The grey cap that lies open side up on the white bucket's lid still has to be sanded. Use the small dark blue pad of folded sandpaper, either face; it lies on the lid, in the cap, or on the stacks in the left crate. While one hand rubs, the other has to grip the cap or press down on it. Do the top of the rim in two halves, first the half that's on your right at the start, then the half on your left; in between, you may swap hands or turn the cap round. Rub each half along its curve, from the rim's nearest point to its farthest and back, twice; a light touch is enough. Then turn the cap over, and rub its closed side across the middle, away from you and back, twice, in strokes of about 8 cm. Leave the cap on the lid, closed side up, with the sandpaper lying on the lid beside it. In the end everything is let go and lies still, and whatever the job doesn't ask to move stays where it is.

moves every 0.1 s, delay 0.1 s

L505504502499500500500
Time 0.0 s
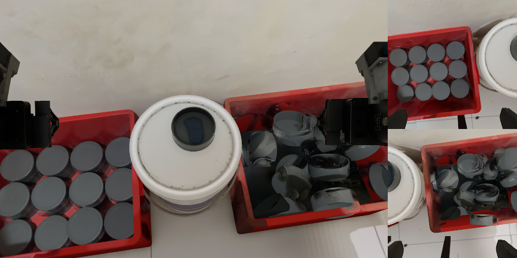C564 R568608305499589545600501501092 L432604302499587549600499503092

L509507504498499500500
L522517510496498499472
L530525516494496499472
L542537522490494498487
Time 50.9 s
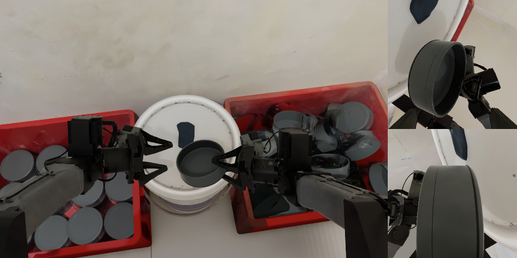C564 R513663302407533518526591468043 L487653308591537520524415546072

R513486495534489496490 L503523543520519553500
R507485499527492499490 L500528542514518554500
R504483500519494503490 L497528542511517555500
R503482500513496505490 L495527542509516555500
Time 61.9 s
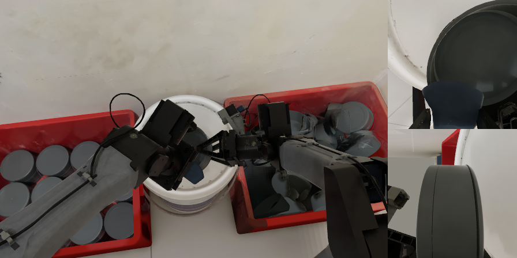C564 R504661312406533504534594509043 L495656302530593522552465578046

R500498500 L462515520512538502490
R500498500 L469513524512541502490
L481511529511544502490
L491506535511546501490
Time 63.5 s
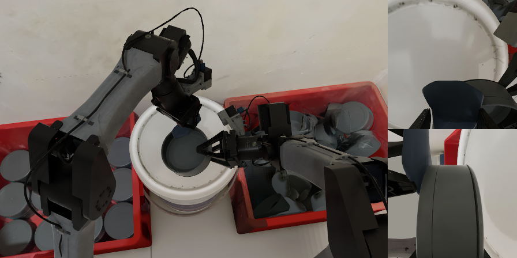C564 R504660311405531502531595505043 L497652328532594492572470437046

R500502502 L479513498497495505490
R500502502 L469516497493486503490
R501501502 L461520487489477500490
R502499502 L454521479486469498490
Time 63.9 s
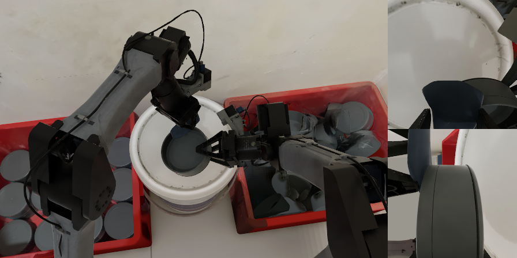C564 R503661311406533503534594506043 L495654328532595492573471438046

R502498502 L460518466485465496490
R501497502 L470513457485462494490
R500496502 L482509450485460493490
R500497501 L491507445484458493490
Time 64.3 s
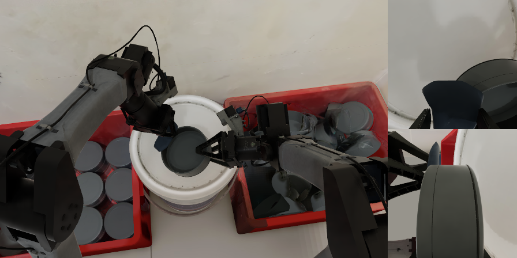C564 R503661311406534503534594507043 L484658324539592496586462465046

R500498501 L503504444484455493490
R501498501 L512502444483453494490
L524498450483451495490
L531497456482449496490
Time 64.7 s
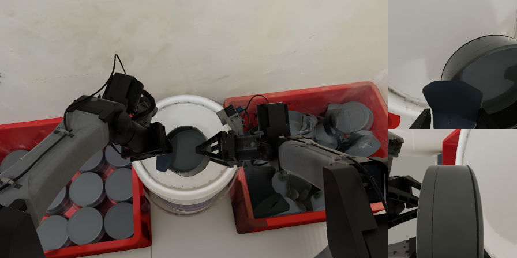C564 R503660311406533503533594509043 L484658309545589510588454511046

L532496469481447497490
L530496479481446498490
L522499490482447501490
L518498498484450502490
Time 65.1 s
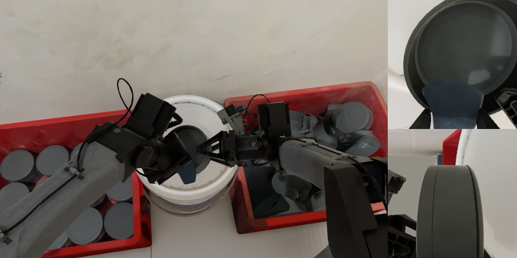C564 R504660311406533503533594510043 L495655302542589517575455549046

L513500501486458504490
L508503501488465506490
L500507497492477508490
L494509493495488508490
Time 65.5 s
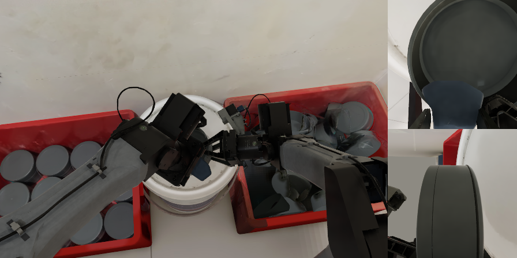C564 R504660312405532504532594509043 L501653302528594520547468583045

L493509493496494506490
L494508494497497505490
L495508494498499504490
L496508494498499504490
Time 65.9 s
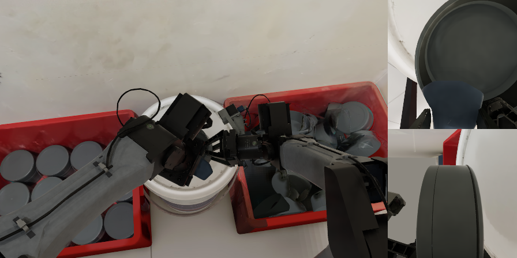C564 R504660312405532504532594508043 L501653302524595520541471586045

L495508494498500504490
L495508494498500504490
L496508495498500503490
L496508495498500503490
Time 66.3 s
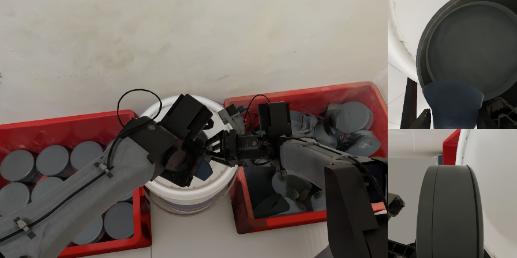C564 R504660312406532504533594507043 L501653302523595520541471586045

L496507496498500502490
L496506496
L496506497
L496506497
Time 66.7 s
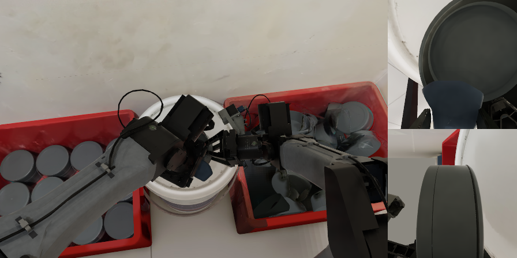C564 R504660312406533504533594507043 L501654302522595520542472587045

L497505497
R499498499 L498503498
R499498499 L498503499
R499498499 L498503499
R499498499 L498502499
R499498499 L498502499
R499498499 L499502499
R499498499 L499502499
R499498499 L499502499
R499498499 L498502499
R499498499 L498502499
R499498499 L499502499
R499498499 L499502499
R499498499 L489505497502506501490
R499499499 L479509495505513501490
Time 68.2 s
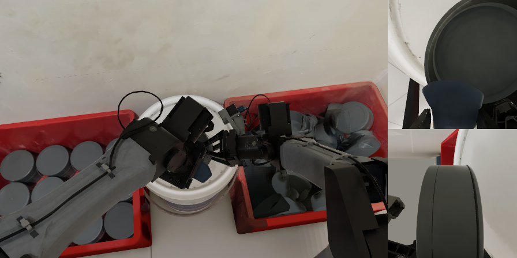C564 R504661312406534504534594508043 L500654301522596519542473586045

R499498499 L467512499508522500490
R500498499 L460514506510529500490
R500498499 L460513518513535500490
R500498499 L462510527515540500490
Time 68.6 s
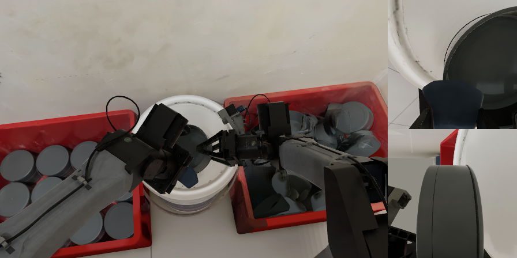C564 R504661312406534505535593508043 L493657299528594520554467578045

R499497498 L472504537516544499490
R499498497 L480501544517547499490
R499497496500498503490 L494494551518550498490
R498495494500497504490 L502486556519551498490
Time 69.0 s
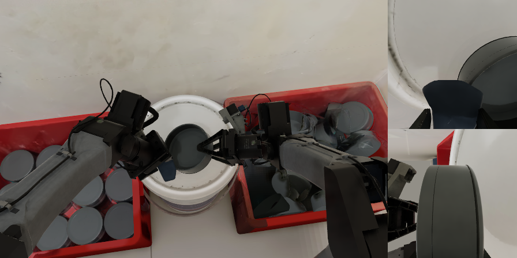C564 R505662313407537507538592507043 L482663307539591512579460547045

R496493493501496505490 L514479556521553497490
R495493492502495505490 L523475556521554496490
R494494492502495505490 L534472548522554496490
R495494493503495504490 L542472540522555496490
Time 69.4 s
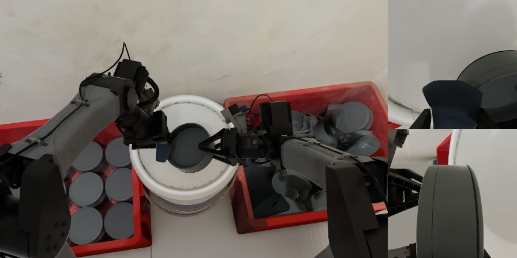C564 R505662313407536507537593503043 L482661320540592497592460503045

R496496494503496503490 L546474526521553497490
R496497495504496502490 L547477517520551498490
R497499497504497501490 L539483511517544500490
R498499498504498500490 L534488507514537501490
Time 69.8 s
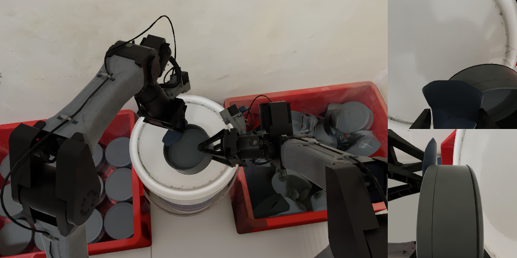C564 R505660312406533505534594503043 L491656326534593490582465455045

R498500499505498500490 L523492507511526502490
R498501500504499499490 L515496507509517504490
R499501500504499499490 L503501506504505501490
L495505506501495499490
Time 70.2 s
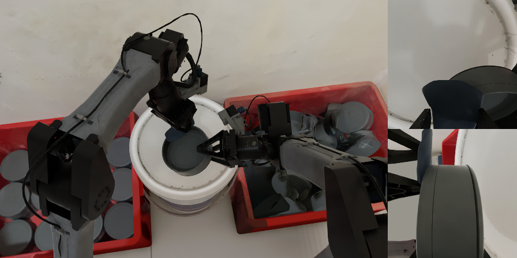C564 R504660311406533503533594505043 L493654326525596490572474435045

L484509501496485495490
R501498502 L474511496493476494490
R502495504 L469510486491468493490
R504494506 L467511478490463494490
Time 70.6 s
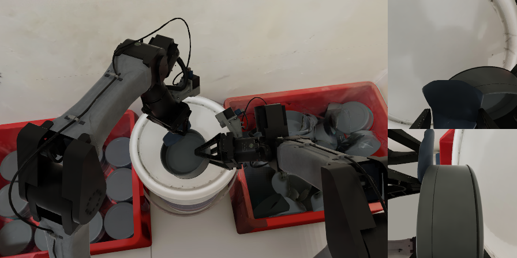C564 R503662310406534502535594506043 L490657324533594489578467446045

R505495507 L475510467488460494490
R504495506 L484506461488459493490
R504495506 L498502457488457494490
R503495506 L508499455487455493490
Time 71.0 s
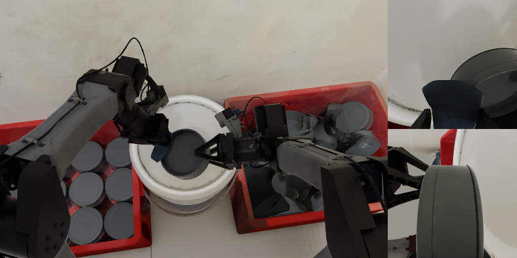C564 R503662310406534502534594508043 L481660316541591499590459483045

R502495505 L520494458487453493490
R501496503 L530490461487451493490
R500497502497501500490 L538485471487450494490
R499497501497501500490 L541483480486448495490
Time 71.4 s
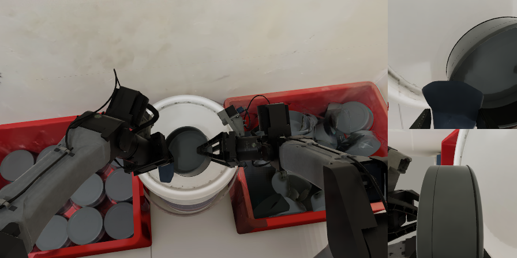C564 R504661311406533504534594511043 L485660303541590511586457527045

R498498499495501500490 L540481494487448496490
R497499497494501500490 L538481501487448496490
R497499496494500501490 L533480509490454496490
R497499495494500501490 L529481513493459497490
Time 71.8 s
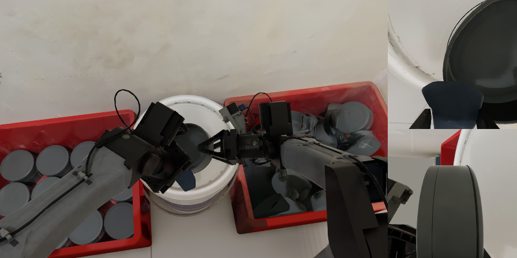C564 R505661313406534506535593513043 L493658299532593516568466564045

R497500494494500501490 L518479512496471499490
R495500492494499501490 L512475510499480499490
R495500491494499501490 L506469509502488498490
R496502493496499500490 L503465509503492498490
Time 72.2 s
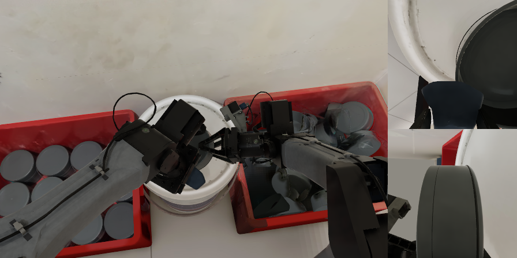C564 R505659313406533506533594511043 L496655297521597513544479587045

R499506495497500499490 L503467510505495498490
R502509498498501498490 L504468513507497497490
R504512500499502496490 L505473515508498496490
R504514501500503495490 L506475517509498496490
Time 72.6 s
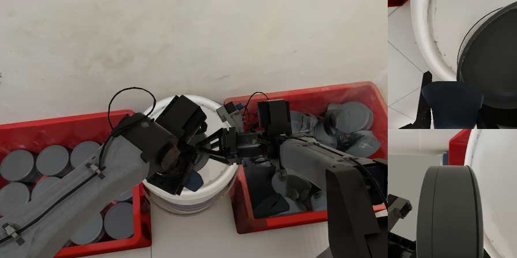C564 R503657311404528502528595509043 L495652295517598509542484589045

R505514502500503494490 L506477517509498496490
R505514502500503494490 L506476517509498496490
R504514502500503495490 L506477517509498496490
R504513503501503495490 L507476517509498495490
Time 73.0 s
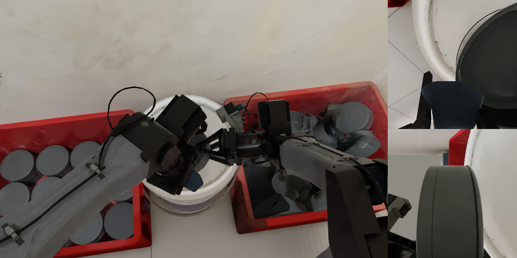C564 R503657311404529501529596508043 L495651296517598510542484589045

R504512503501503495490 L506480514507499495490
R503511503500502496490 L504485509505499496490
R503508502500502497490 L502489505504499497490
R502506501 L501492503503500498490
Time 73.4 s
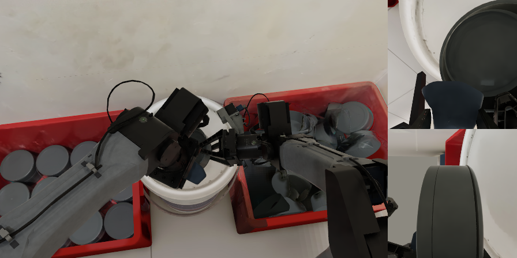C564 R503658311405531503532595508043 L497648299519597515541479589045

R502505501 L501493502
R501502501 L501495501
L501497500
hold
